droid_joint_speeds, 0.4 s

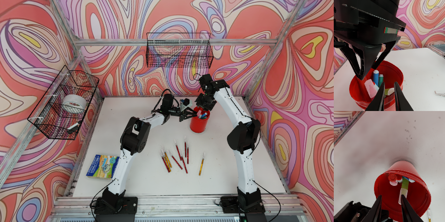R joints 18 132 139 -79 2 52, 485 -151 180, 30 6 -95, -53 -82 -22, 30. L joints -28 139 102 21 66 16, 447 -107 166, -9 -99 -11, -100 9 -3, 15. Camera -115 65 881, 63 -1 -77, -1 -100 0

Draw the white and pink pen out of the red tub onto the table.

[-0.01, -0.05, -0.37, 0.32, -0.01, -0.02, 0.69, 0.00, 0.05, -0.04, 0.12, 0.01, -0.02, 0.84]
